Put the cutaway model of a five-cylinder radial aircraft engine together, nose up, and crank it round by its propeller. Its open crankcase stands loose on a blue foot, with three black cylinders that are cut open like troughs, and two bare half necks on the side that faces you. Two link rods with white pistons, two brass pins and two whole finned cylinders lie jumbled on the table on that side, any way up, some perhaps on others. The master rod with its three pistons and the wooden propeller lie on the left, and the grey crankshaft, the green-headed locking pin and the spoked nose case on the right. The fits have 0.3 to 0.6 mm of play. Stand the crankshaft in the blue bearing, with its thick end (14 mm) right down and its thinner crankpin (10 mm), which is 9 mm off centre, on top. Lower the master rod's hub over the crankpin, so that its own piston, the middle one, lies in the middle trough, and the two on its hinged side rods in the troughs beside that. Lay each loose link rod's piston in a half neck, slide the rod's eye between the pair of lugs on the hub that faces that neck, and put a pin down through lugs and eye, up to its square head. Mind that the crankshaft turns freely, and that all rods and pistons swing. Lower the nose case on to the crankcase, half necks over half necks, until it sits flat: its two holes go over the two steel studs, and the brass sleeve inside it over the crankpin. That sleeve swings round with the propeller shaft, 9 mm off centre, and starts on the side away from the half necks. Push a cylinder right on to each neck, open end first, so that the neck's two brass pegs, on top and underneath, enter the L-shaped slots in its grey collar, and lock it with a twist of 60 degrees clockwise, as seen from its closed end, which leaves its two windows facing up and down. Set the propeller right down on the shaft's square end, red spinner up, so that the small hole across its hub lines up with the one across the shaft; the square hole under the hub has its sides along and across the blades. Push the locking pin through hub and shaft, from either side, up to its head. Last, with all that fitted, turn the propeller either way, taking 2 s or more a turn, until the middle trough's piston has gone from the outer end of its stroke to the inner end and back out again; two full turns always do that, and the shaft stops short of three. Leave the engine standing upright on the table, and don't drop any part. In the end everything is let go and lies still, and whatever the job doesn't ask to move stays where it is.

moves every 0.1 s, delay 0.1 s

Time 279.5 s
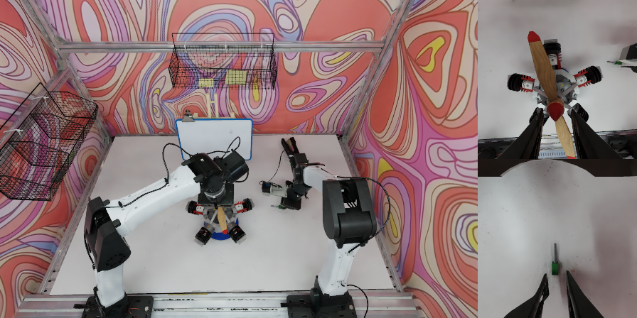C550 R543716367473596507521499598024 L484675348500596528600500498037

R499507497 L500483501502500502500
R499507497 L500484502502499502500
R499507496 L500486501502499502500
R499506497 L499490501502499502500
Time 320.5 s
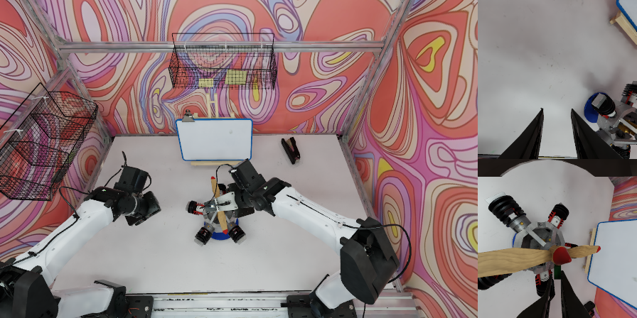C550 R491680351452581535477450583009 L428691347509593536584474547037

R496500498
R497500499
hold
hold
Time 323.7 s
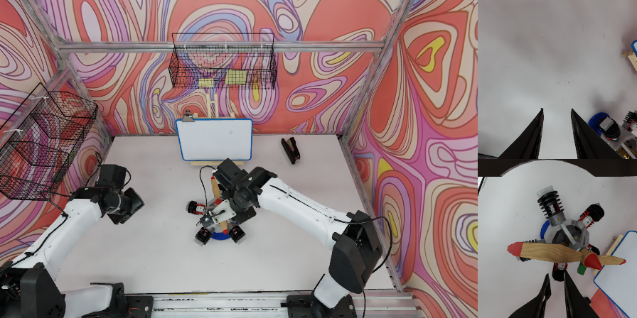C550 R495681340476595519450472582019 L412691349501593538572473564037

R508517497500498495500
R507512498500498496500
R506509498500498496500
R506508498500498496500
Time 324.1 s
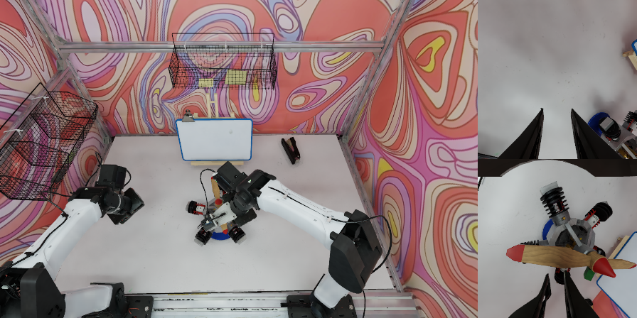C550 R495682340477595519450472582019 L412691349501593538572473564037

R507508498500499496500
R507508498500499496500
R506507497500499496500
R504505498
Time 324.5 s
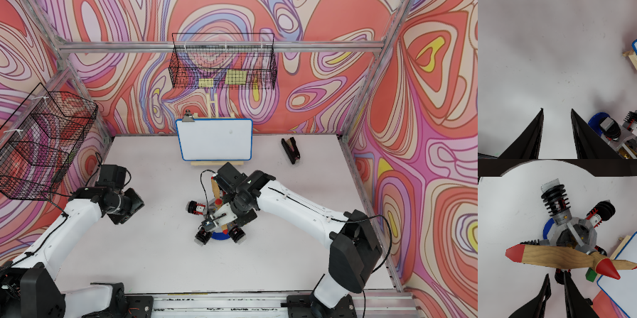C550 R496684340479596519448473581019 L412691349501593537572473564037

R502502499
R502502499
hold
hold
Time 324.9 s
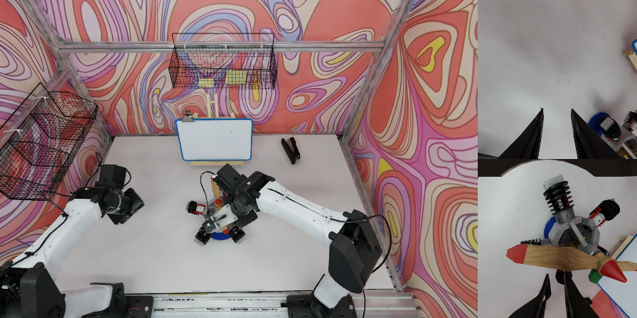C550 R497684340480596519448473581019 L412691349501593537572473564037

hold
hold
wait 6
R496499496499500501481
R493499492499500501481
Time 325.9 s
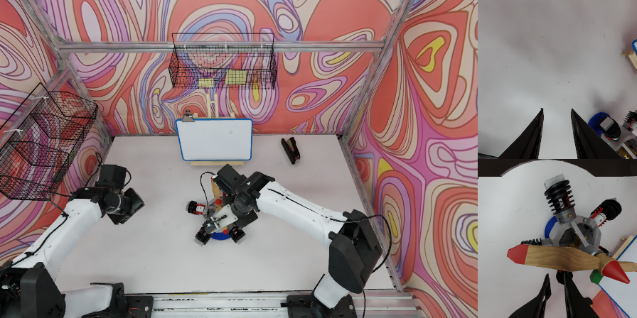C550 R497684339480596519447473581003 L412691349501593537572473564037

R489499490499500501494
R487499489
R483499490
R479499491
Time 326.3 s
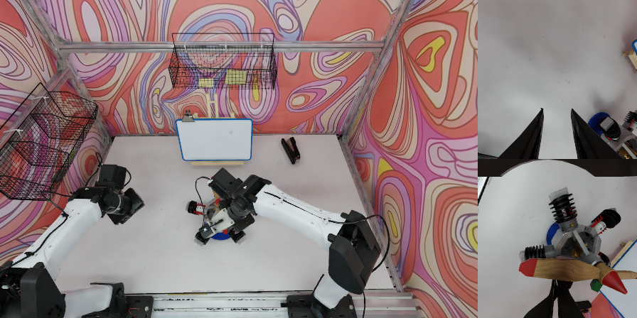C550 R493685335479596517446474580000 L412691349501593537572473564037

R471497495
R465493499502503502500
R463492506502504502500
R464492510501504502500
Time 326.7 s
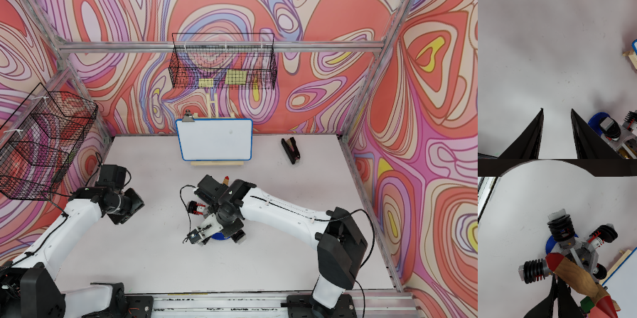C550 R483686333480596517445474579000 L412691349501593537572473564037

R467493518501504501500
R471494523501503501500
R476494527
R481494530
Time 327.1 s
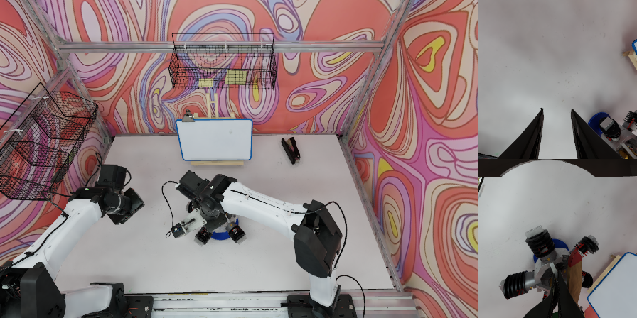C550 R472686339479596518446473580000 L412691349501593537572473564037

R488494535
R495495538
R503495538
R508496536
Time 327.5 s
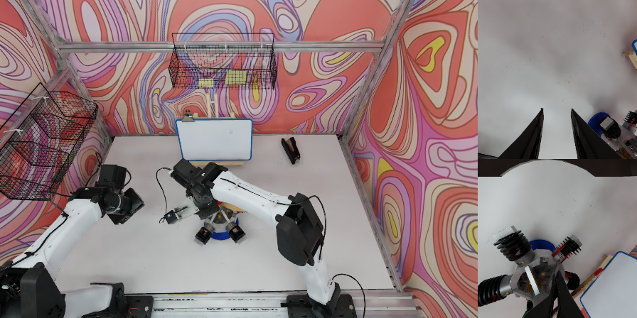C550 R469685350479596520448472581000 L412691349501593537572473564037

R515497533
R519497530
R525498525
R528498522
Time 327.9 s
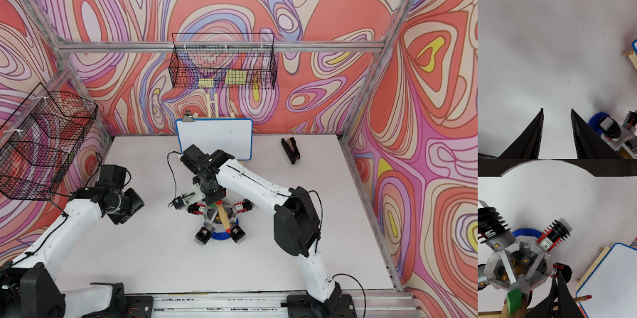C550 R476685362480596520449472581000 L412691349501593537572473564037

R532498515
R535498508
R536493499
R534485495502498503500
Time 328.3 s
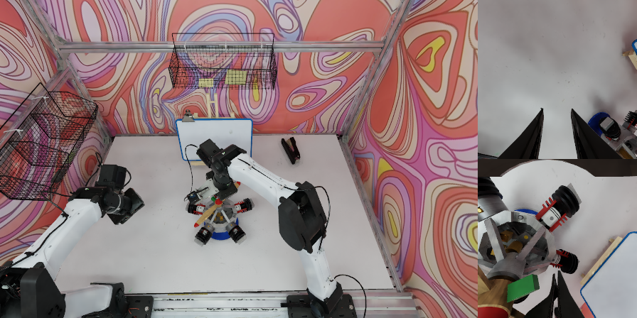C550 R486689364484597517448477582000 L412691349501593537572473564037

R530482488502498505500
R527483484503498505500
R522486477502498504500
R518488473502498504500
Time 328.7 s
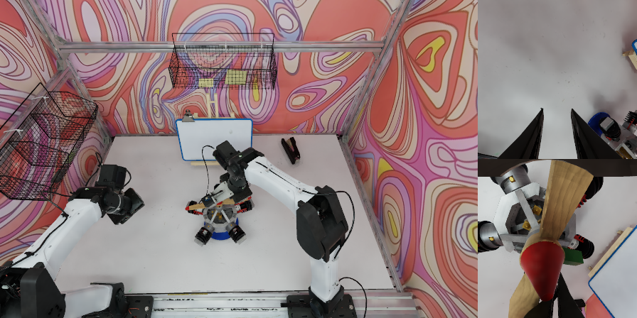C550 R497687359483597518448476582000 L412691349501593537572473564037

R511490469501499503500
R507491467501499503500
R498491464501499503500
R493492464501500503500
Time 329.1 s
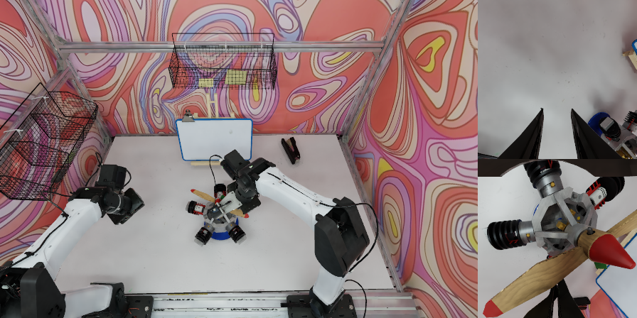C550 R500687347482597517445476580000 L412691349501593537572473564037

R487492467501502503500
R483492471501503503500
R477492477501504503500
R474492480501504503500
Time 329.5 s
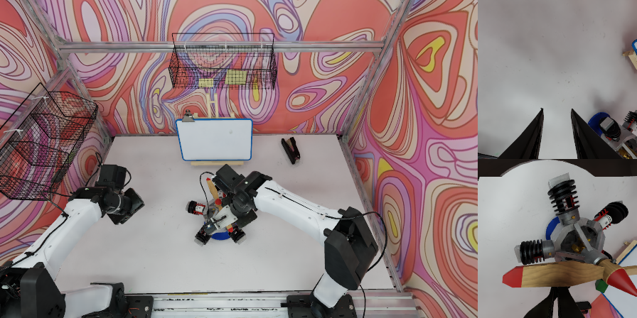C550 R494686336481597516444476579000 L412691349501593537572473564037

R470492487502505503500
R465492494502505503500
R462492504502505502500
R462493510501505502500
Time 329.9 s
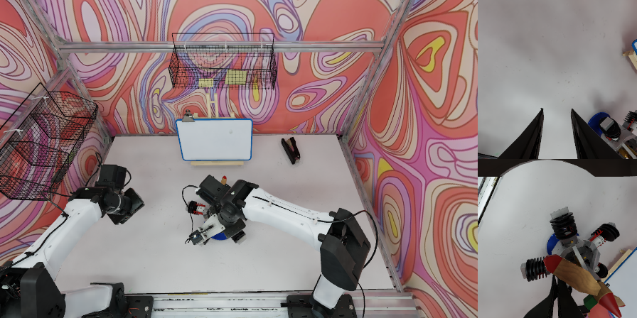C550 R483686333480596517445474579000 L412691349501593537572473564037

R466493516501504502500
R470493520501504501500
R475494526501503501500
R478494529
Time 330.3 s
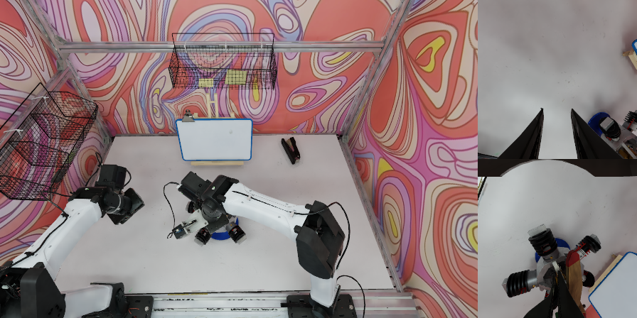C550 R473686338479596518446473580000 L412691349501593537572473564037

R486495533
R492494537
R500495539
R505495538
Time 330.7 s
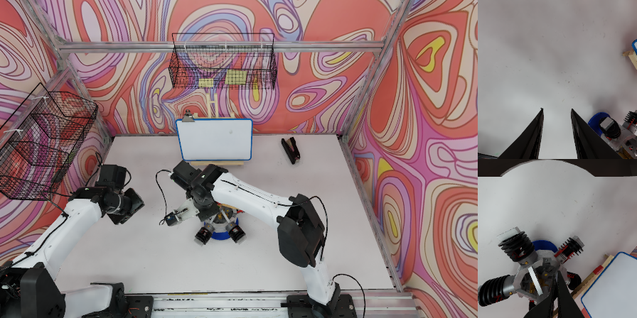C550 R469685351479596520449472581000 L412691349501593537572473564037

R513497534
R517497532
R524498526
R527498523
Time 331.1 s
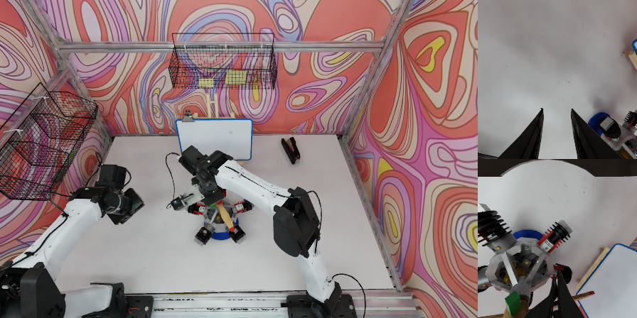C550 R475685361480596520449472581000 L412691349501593537572473564037

R532498517
R535498511
R536494502
R534486497501498503500
